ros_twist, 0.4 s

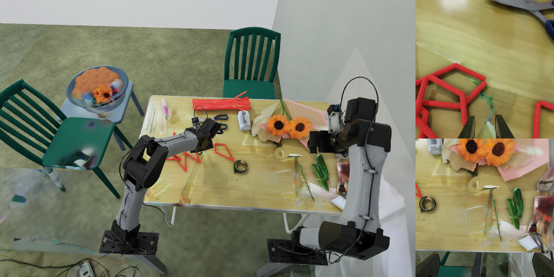R 273 -353 317, 46 1 -89, 1 -100 0, 92. L 436 76 50, 54 11 -84, 28 -96 6, 22. Camera -185 1 985, 57 3 -82, 5 -100 -1

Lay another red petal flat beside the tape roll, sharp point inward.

right_twist: {linear: {x: 0.000, y: 0.000, z: 0.000}, angular: {x: 0.00, y: 0.00, z: 0.00}}
right_gripper: {position: 0.092}
left_twist: {linear: {x: -0.009, y: 0.018, z: -0.024}, angular: {x: 0.10, y: -0.13, z: 0.14}}
left_gripper: {position: 0.023}
